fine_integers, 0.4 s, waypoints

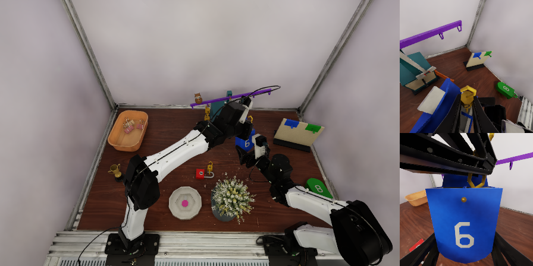R 345 -140 196, 88 47 -11, 47 -88 0, 70. L 375 -137 287, 57 -67 -48, -64 -73 25, 18. Camera -147 63 894, 62 -1 -79, 0 -100 2
34546,-13992,19586,-20606,-5142,-18537,6968,37478,-13666,28719,22102,-6504,11492,1782

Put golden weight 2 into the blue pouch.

34560,-14015,19568,-20600,-5133,-18543,5934,37635,-13860,28163,22203,-6551,11510,1052
